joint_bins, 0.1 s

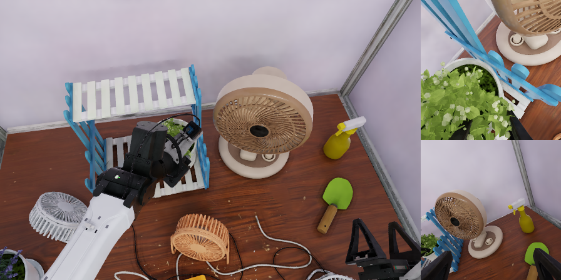R joints 2 10 19 -9 10 25, 234 -325 257, 99 -13 0, -12 -90 -42, 93. L joints -27 120 106 -30 6 27, 502 15 165, 57 -43 -70, -76 -60 -24, 36. Camera 161 12 807, 49 -10 -86, -19 -98 1

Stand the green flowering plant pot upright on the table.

128 128 128 128 128 128 255 128 128 128 128 128 128 100
